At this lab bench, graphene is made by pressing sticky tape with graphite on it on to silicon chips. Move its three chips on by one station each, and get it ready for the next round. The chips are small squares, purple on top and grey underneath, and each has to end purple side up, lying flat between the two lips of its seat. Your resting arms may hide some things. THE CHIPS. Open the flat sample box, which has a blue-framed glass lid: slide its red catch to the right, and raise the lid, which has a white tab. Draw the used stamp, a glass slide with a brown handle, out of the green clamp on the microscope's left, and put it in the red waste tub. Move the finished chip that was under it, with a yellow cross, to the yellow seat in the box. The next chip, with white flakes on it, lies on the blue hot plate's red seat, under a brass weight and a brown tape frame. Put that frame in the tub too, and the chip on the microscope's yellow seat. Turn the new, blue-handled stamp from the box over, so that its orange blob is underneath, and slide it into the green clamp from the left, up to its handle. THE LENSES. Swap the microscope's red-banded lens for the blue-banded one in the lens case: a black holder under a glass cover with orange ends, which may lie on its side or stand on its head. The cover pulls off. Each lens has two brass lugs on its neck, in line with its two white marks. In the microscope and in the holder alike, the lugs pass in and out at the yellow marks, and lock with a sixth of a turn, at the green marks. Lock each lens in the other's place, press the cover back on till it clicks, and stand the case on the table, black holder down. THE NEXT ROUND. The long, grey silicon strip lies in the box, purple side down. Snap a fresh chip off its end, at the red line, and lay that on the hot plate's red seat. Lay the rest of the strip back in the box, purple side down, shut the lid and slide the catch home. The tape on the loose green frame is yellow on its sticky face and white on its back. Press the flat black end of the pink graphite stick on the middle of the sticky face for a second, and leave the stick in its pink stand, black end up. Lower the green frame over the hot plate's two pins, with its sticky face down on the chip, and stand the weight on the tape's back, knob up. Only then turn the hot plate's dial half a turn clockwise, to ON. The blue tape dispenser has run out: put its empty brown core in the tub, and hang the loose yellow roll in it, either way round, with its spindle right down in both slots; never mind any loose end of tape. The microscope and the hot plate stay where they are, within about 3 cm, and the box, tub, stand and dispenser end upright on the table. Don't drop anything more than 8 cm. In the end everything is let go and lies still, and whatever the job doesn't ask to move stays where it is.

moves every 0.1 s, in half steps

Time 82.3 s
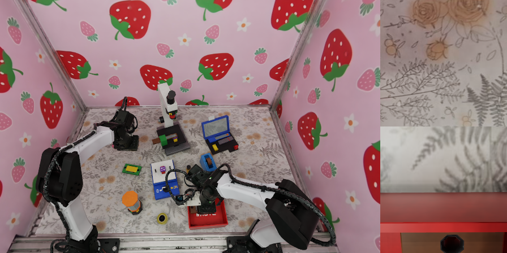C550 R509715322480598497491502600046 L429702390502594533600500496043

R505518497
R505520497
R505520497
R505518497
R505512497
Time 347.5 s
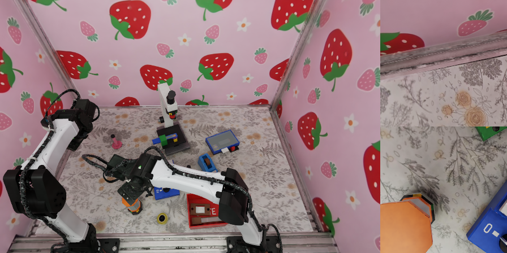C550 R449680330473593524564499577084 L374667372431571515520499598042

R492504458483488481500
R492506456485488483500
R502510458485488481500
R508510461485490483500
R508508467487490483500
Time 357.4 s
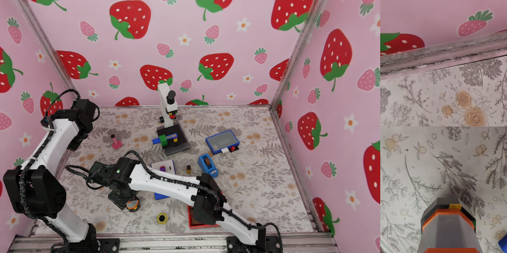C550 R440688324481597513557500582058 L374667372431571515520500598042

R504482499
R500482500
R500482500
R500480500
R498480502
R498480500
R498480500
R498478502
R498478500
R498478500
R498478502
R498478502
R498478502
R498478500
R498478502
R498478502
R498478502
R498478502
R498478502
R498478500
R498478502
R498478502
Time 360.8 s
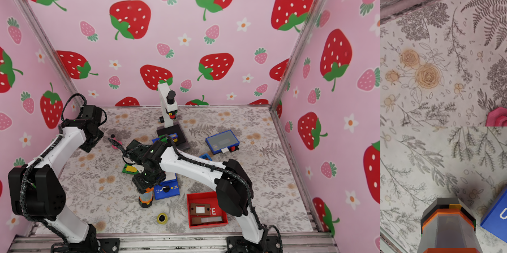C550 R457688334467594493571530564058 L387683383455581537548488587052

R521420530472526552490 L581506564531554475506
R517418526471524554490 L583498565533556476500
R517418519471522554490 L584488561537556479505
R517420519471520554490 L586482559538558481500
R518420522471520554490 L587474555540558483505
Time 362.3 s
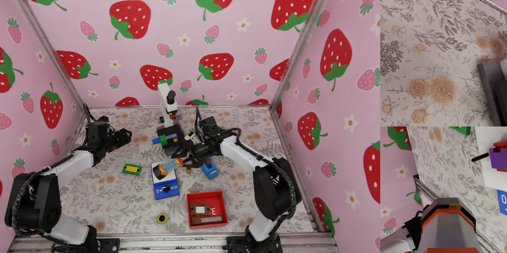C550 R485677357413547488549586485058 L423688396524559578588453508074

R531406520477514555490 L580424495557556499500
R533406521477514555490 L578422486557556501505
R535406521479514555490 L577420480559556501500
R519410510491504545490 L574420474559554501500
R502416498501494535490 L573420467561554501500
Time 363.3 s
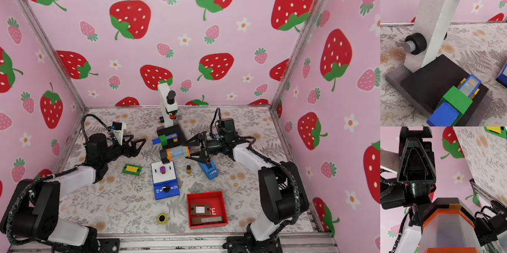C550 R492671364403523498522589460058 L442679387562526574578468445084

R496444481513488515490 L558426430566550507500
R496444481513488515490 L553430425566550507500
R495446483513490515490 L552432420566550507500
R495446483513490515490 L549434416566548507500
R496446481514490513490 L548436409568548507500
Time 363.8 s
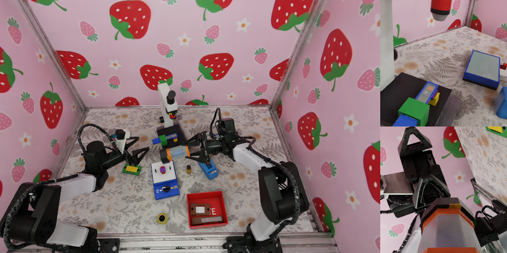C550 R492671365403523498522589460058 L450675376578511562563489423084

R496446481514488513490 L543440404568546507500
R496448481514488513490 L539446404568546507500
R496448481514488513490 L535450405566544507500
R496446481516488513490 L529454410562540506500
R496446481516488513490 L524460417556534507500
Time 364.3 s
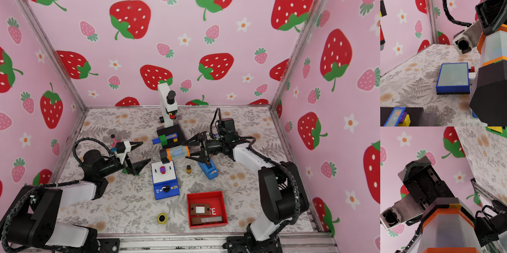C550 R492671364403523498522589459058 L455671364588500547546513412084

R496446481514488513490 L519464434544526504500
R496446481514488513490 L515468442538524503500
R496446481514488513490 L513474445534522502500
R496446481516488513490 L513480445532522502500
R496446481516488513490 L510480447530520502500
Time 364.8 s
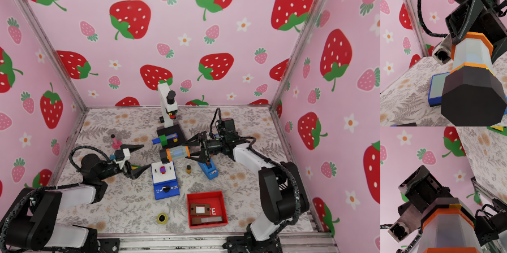C550 R492670364403522497521589460058 L456669358592496539539526412084

R495450483514490513490 L510480449528520501500
R494456487512492510490 L509482451528518503500
R496460489512492510490 L509482451526518503500
R496462489510492510490 L509482455524516503500
R496462489510492510490 L508484461520514502500
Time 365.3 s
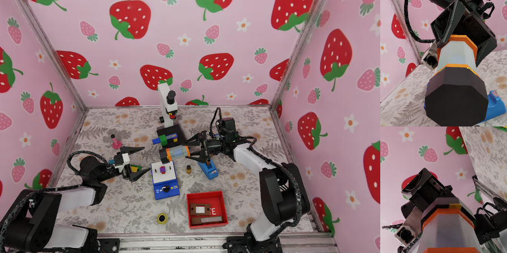C550 R492669364402521497521590461058 L457668355594494534534533412084

R496462489510492510490 L506486467518512501500
R496462489510492510490 L506488471516512501500
R496462489510492510490 L506488471514512501500
R496464491511494508490 L506488471515512499500
R497474493507496505490 L505488473513510498500
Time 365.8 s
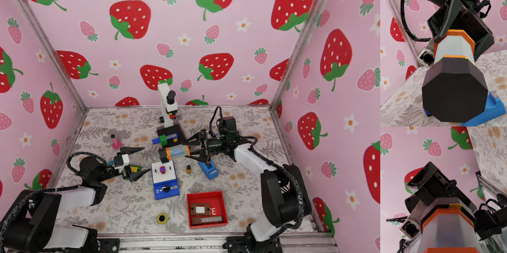C550 R492665362402518495519592465058 L457668354594493533533536413084

R498484500506498503490 L505490473512510500500
R498492502 L505494474510510500500
R497494504 L505496474508510500500
R499496504 L505496474508510500500
R499496504 L505496474508510502500
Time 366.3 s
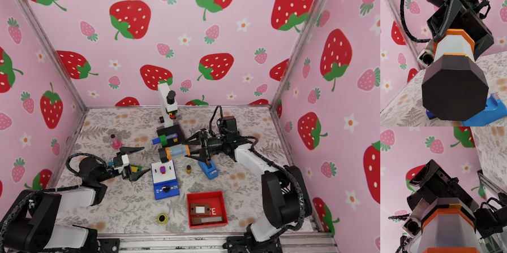C550 R492664362402517495518592466058 L457667354594492533533537413084

R499496504 L505496476506510501500
R497496504 L505496476506510501500
R499496504 L505496476506510501500
R499496504 L505496476508510502500
R499496504 L505496476508510502500
R497496504 L505496476508510502500
R497496504 L505496476508510502500
R499496504 L505496476508510502500
R499496504 L505496476506510499500
R499496504 L505496476506510499500
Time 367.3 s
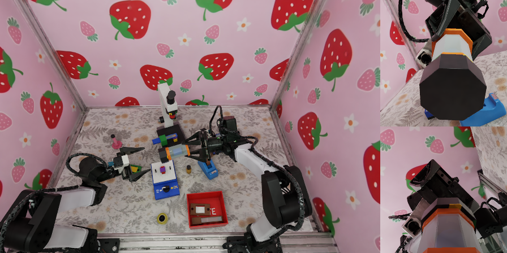C550 R492664362402517495518592466058 L458667353594493532533537413084

R497496504 L504496478506508499500
R499496504 L504496480506508501500
R499496504 L503496482506506501500
R499496504 L503496482506506501500
R497496504 L503496482504506501500
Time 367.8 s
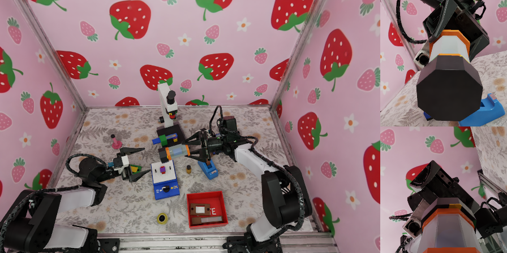C550 R492664362402517495518592466058 L458667353595492532532538413084

R497496504 L503496482504506499500
R499496504 L503496484504506499500
R499496504 L501496484506506499500
R499496504 L501496484506506501500
R499496504 L501496484504506501500
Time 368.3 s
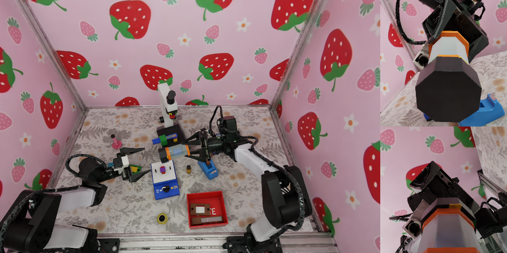C550 R492664362402517495518592466058 L458667353595492531532538413084

R499496504 L501498484504506501500
R497496504 L501496486504506499500
R497496504 L501496486504506499500
R499496504 L520496494504506499500
R499496504 L538498503504506499500
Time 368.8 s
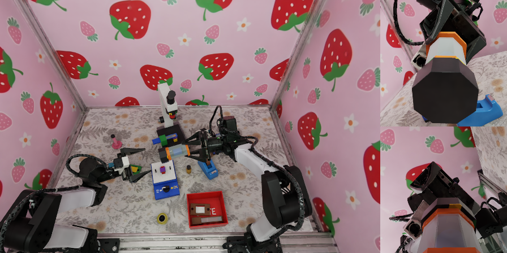C550 R492664362402517495518592466058 L459668352595493529530537412084

R499496504 L553498512504506499500
R497496504 L550490524507502497500
R497496504 L534484523509498498500
R499496504 L527484517509496498500
R499496504 L524482515511498498500
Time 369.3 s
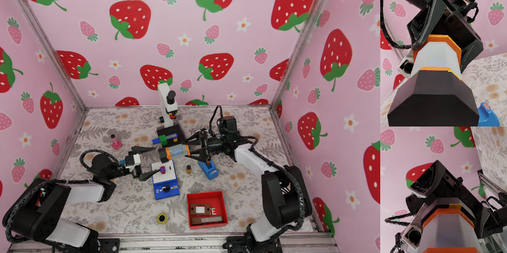C550 R492664362402517495518592466058 L468668354596493527527537411084

R499496504 L520486512509498498500
R499496504 L518490512506498499500
R499496504 L517490509
R497496504 L519488508506500499500
R497496504 L517490507
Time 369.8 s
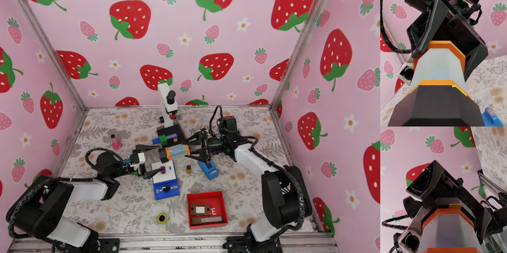C550 R492664362402517495518592466058 L472668356596493527528538412084

R499496504 L515492507
R499496504 L517492507
R499496504 L515490507
R497496504 L511490506
R499496504 L505490505
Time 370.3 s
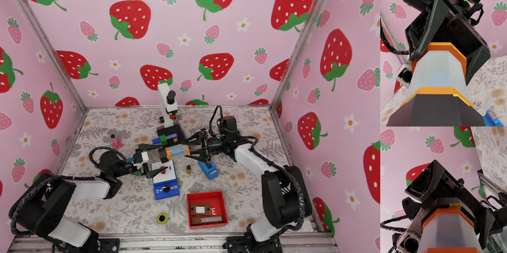C550 R492664362402517495518592466058 L474668357596493527528538412084

R499496504 L504490503
R499496504 L504490501
R497496504 L504490501505500497460
R497496504 L504490501505502497460
R499496504 L504490501507502497460
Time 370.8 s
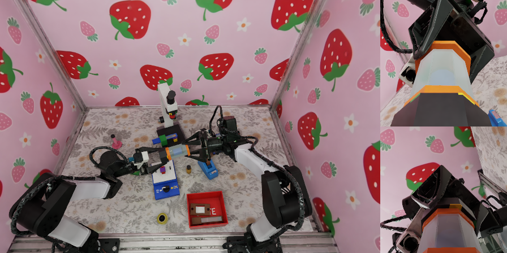C550 R492664362402517495518592466058 L474668357596493529529538412056

R499496504 L505490497506504499460
R499498504 L505490497504504499460
R499498504 L505490497504504499460
R499498504 L505490497
R499496504 L505490497504504499490
R499498504 L505490497504504499490
R499496504 L505490497
R497498504 L503490496
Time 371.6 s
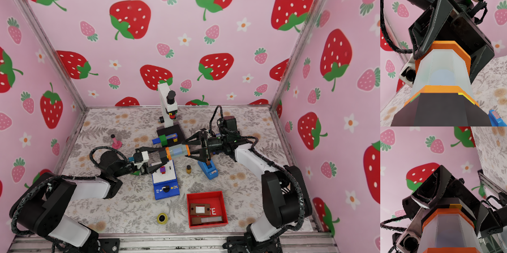C550 R492664362402517495518592466058 L474668357596493529529538412056

R497496504 L503490496
R499498504 L502492498
R499498504 L502492498
R499498504 L502492498
R497498504 L502492498
R497498504 L502492498
R499498504 L502492498
R497498504 L502492498
R497498504 L501492496
R498498502 L501492496
R498498502 L501492496
R498498502 L501492496
R498498502 L501492496
R498498502 L501492496
R498498502 L501492496
R497498504 L501492496
L501494496
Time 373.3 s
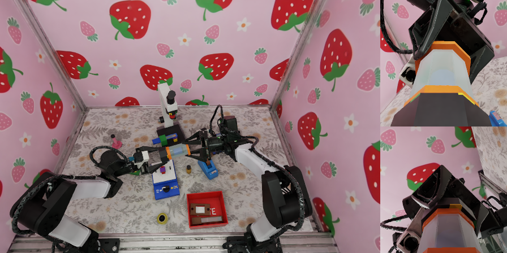C550 R492664362402517495518592466058 L474667358596492528529538412056

L500494498
L501496496
L501496496
R505500505 L491498496
R513500507 L483498495
R523500508 L473500491
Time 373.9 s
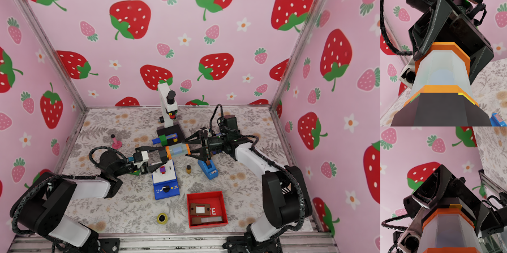C550 R492663362402517494518593467058 L474666357596491528529540413056

R529504510 L468504488
R538506513 L458510488
R544510515 L456514485
R539520508490500498490 L458510484
R528526503488498498490 L470510484
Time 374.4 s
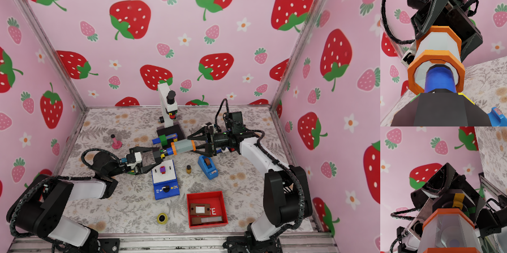C550 R498659365402517496517594471058 L468666357596491527528541413056

R524528501488498498490 L474510485494498501490
R522528500488498500490 L474510485494498501490
R526526501488500500490 L470508486494496499490
R528526503486500499490 L470510488494496499490
R526526503486500499490 L472508488496496499490
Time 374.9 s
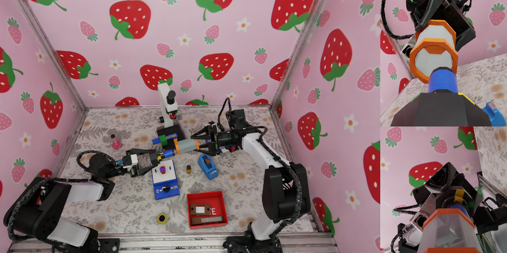C550 R501659366402517495518595473058 L465668355596492526527540413056

R522528500484500499490 L475504491
R517530497484500499490 L479500492
R513530496482502499490 L483498495
R509528498484502499490 L485498495
R509528498484502499490 L486500497
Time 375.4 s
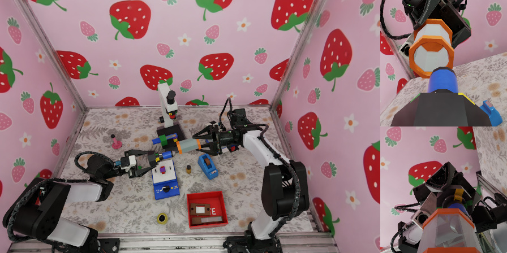C550 R502659366402517495518595473058 L464668354597492525526541412056

R509528498484502499490 L486500497496494499490
R509528498484502499490 L486500497496494499490
R509528498484502499490 L486500497496494499490
R509528498484502499490 L486504499494494499490
R509528498484502499490 L486506499494494499490
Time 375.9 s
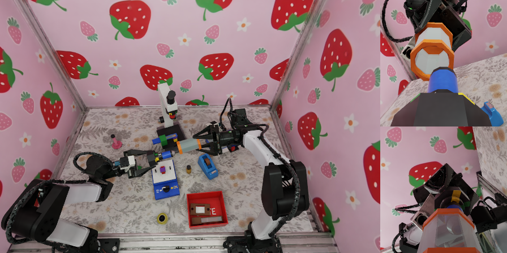C550 R503660366402517495518594471058 L464667353596491525526541413056

R507526497486500499490 L490506500494496499490
R503518496490500498490 L492506500496496499490
R501508496 L492506500
L492506500
L492506500
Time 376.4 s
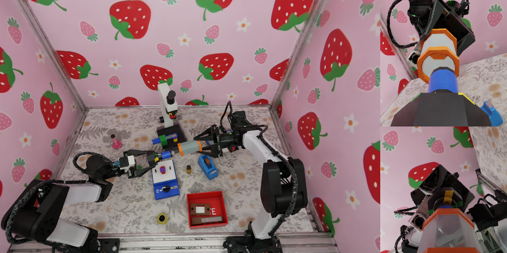C550 R504663366402517494518592466058 L463667353596491525527541413056

L492504500
L492504500
L494502501
L494502501
L494502501
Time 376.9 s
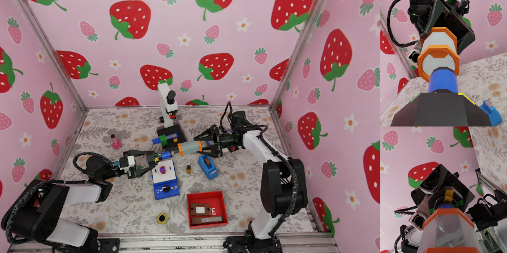C550 R504663366402517494518592466058 L463667353596491526527540412056

L494502501
L494502501
L494502501
L496500501
L496498501
L498496502
L498496502
L498496502
L498496502
L498496502
R527510499503502484490 L498496502
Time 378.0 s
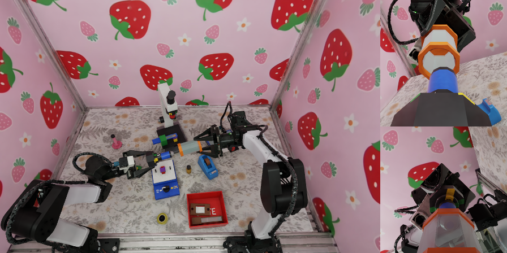C550 R504663365402518494519592467058 L463668353596492526527539412056

R555522498506502469490
R579530503509504455490
R587546500508504449490
R588558488505500444490
R586562486503500442490
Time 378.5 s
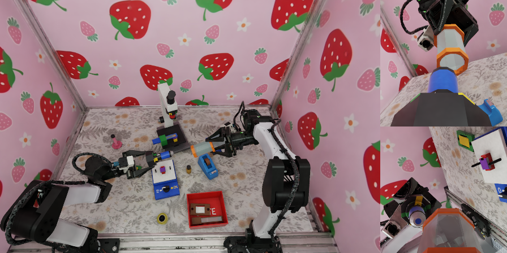C550 R518666366408540502538588472058 L462668353596491527528539413056

R589556491503500440490
R593554493505500440490
R595548494505500440490
R597544494508500438490
R599538494510500439490
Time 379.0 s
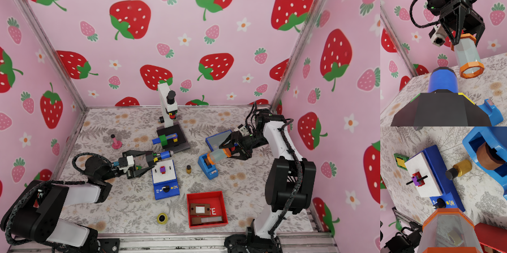C550 R534676366426567505564572474058 L462668354596491527528539413056

R601534495512502439490
R602532497512502439490
R602536497510502437490
R604540500510504437490
R606544498508504436490
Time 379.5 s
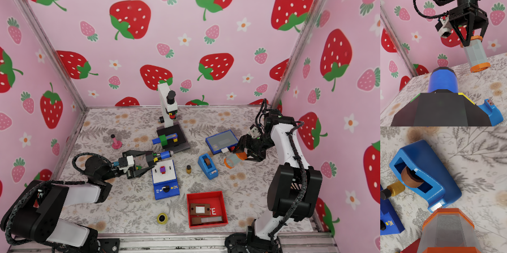C550 R551681365452587512584549477058 L462668354596491527528539413056

R610542501510506437490
R611538505510506437490
R613536507512506437490
R616534510512506435490
R610536511512506437490
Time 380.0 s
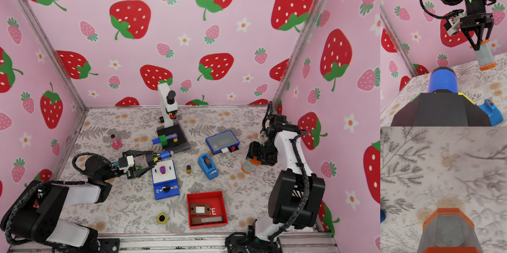C550 R566689364479596516594525477058 L462668354596491527528539413056

R602534511513506441490
R579522515511504453490
R560522516510504467490
R545522519508504477490
R536528515507504483490
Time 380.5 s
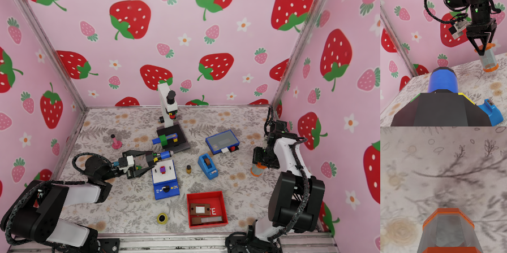C550 R575696363498598520597507478058 L462668354596491527528539413056

R530526512505504485490
R526516513505504487490
R526514513505504487490
R524514513502504488490
R523518508500506488490
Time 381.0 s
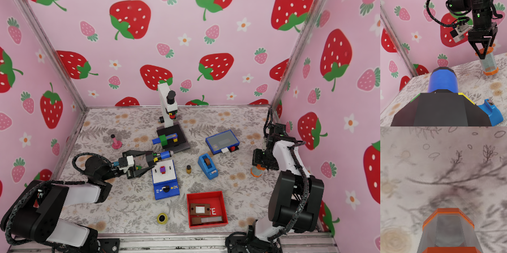C550 R576700364499597523597506478058 L462668354596491527528539413056

R523520506500506490490
R521524506500506490490
R521524506500506490490
R521518508500506490490
R523512508500506490490
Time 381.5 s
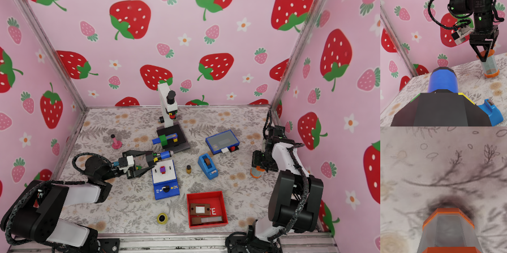C550 R576702364500597523597505478058 L462668354596491527528539413056

R521508508498506489490
R521510506498506489490
R521510506498506491490
R521510506498506491490
R520510504498506491490
R519508506498506491490
R519508506498506491490
R519508506498506491490
R520508504498506491490
R520508504498506491490
R517506505498504491490
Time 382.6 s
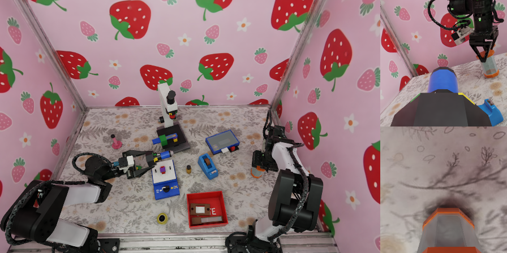C550 R577702364501597523597504478058 L462668354596491527528539413056

R517504505500504492490
R515504505499504494490
R515504505499504494490
R515504505499504494490
R515504505499504494490
R515504505499504494490
R515504505499504494490
R515504505499504494490
R513502505499504494490
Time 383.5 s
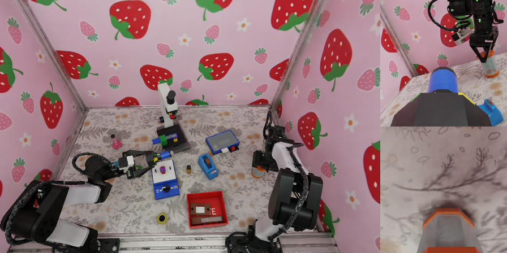C550 R578703365503597522597503477058 L462668354596491527528539413056

R509500504
R506498503
R504498503
R504498503
R502498502
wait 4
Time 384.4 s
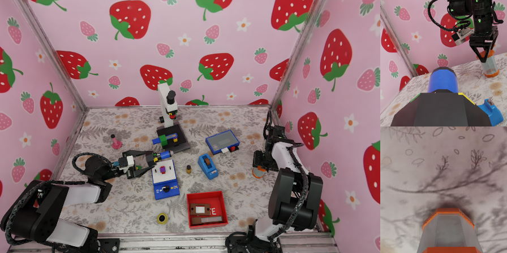C550 R579703365504597522597501477058 L462668354596491527528539413056

R502498502500502500526 L473500513500490500490
R502498502500502500526 L446500528500480500490
R502498502500500500522 L441500529500478500490
L439500529498478500490
R501498504 L439502529498478500490
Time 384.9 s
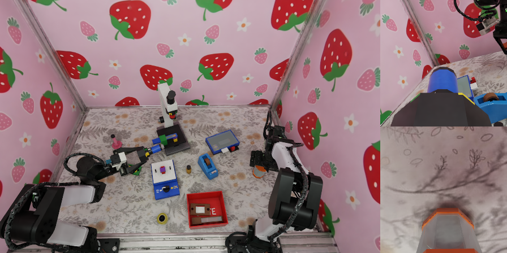C550 R579703365505597522597501477083 L452667359591491541541540418056

R499498504 L444504528498480500490
R499484504 L441504529498480502490
R500470502 L437504531498478502490
R500468502 L444504528498482500490
R497460495 L441504529498480500490
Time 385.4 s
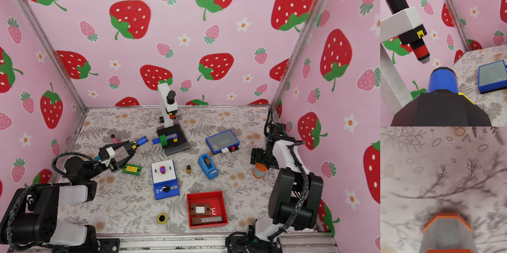C550 R579700366505597523597501477083 L438667366582491556555540426056

R496454489 L439504533498478500490
R496456487 L445506532498480500490
R496438487 L467506524498488500490
R495422483 L489504516
R495414485 L495502513
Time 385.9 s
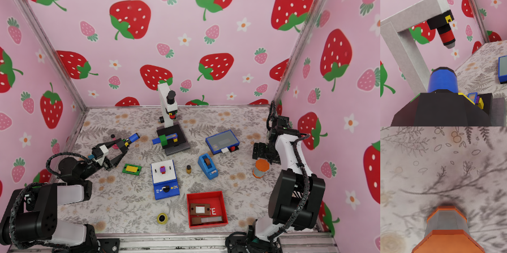C550 R580690368505597524597501477083 L431668369577491564561539431056

R483414484502498502500 L498500512
R467420481503494505500 L498500512
R443440491515486509495 L498500512
R424456502526480513495 L498500512
R408472511535474517494 L498500512
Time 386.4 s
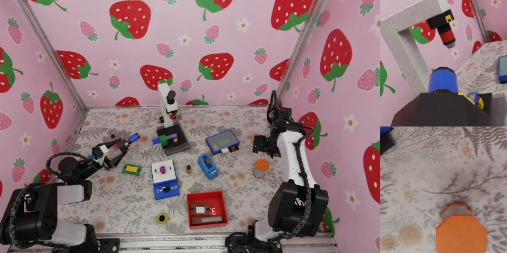C550 R574678368503594533598503482077 L430668369577491564561539431056

R402482520539472520500 L498500512
R400484532543472520494 L498498510
R400480542547472521500 L499498504
R400476544551472522494
R402472546553472522500
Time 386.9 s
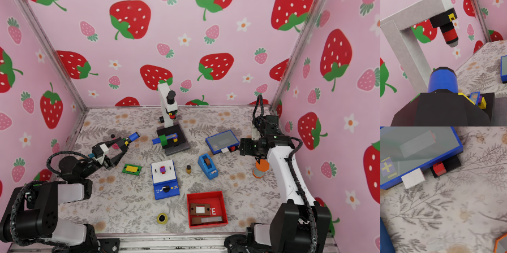C550 R558678372488584552599514500068 L430668370576491564562539432056

R402468546555472523494
R399464548555470523500
R399460548555470523494
R399456548557470521500
R400454546557470521494
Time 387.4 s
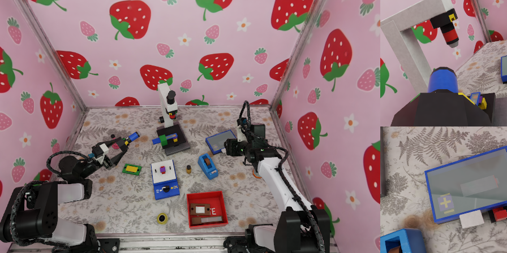C550 R541678379470566568595521521059 L430668370576491564562539432056

R400450542559470521500
R400446542561470524494
R398448542559470523500
R399452540557470523500
R399450538557468523500
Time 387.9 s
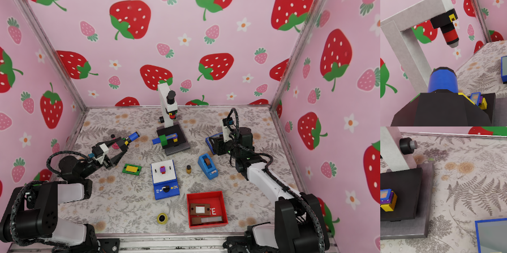C550 R524677386452542577588522542052 L430668370576491564562539432056

R400448532559468523500
R401444530561468522500
R400442524561468522500
R402440520563468522500
R431440509549476520500
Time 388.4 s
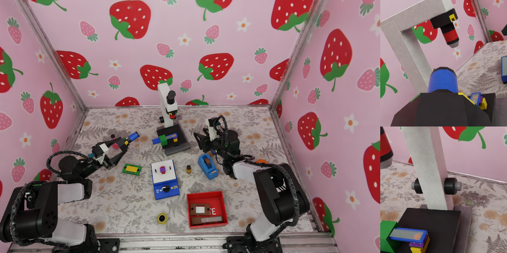C550 R507677394437517576577517561052 L430668370576491564562539432056

R438436506547478519500
R440428505548478517500
R436436506546478517500
R449450498534482513500
R456454496531484510500
